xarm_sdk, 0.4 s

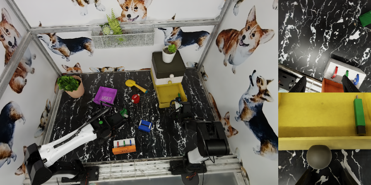R 349 -302 15, 67 5 -74, 7 -100 0, 50. L 169 143 147, 23 14 -96, 43 -90 -2, 60. Camera -110 -26 954, 56 -3 -83, -6 -100 -1
right.set_servo_cartesian([348.6, -301.5, 14.6, -179.7, -42.2, 4.1])
right.set_gripper_position(451)
left.set_servo_cartesian([169.5, 143.0, 147.0, -178.7, -15.7, 25.3])
left.set_gripper_position(543)

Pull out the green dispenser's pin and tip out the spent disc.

right.set_servo_cartesian([347.6, -296.8, 56.1, -179.4, -44.3, 4.8])
right.set_gripper_position(456)
left.set_servo_cartesian([257.5, 99.7, 139.7, -178.4, -33.3, 39.8])
left.set_gripper_position(647)
